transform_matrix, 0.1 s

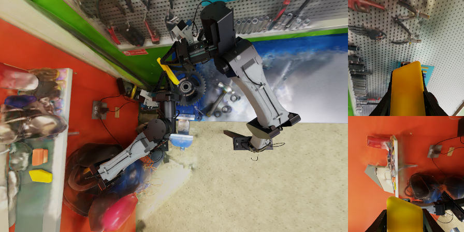R 351 85 414, -7 97 -21, 4 -21 -98, 46. L 309 86 412, 100 -6 7, -5 20 98, 46. Camera 150 -11 826, 5 19 -98, -6 -98 -20
right matrix: 0.996 0.045 -0.073 0.351 0.081 -0.210 0.974 0.085 0.028 -0.977 -0.213 0.414; gripper: 0.046
left matrix: 0.072 -0.052 0.996 0.309 0.979 0.195 -0.060 0.086 -0.191 0.979 0.065 0.412; gripper: 0.046

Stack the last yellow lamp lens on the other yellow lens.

right matrix: 0.996 0.045 -0.073 0.352 0.081 -0.209 0.974 0.085 0.028 -0.977 -0.212 0.414; gripper: 0.036
left matrix: 0.072 -0.052 0.996 0.309 0.979 0.195 -0.061 0.086 -0.191 0.979 0.065 0.412; gripper: 0.031
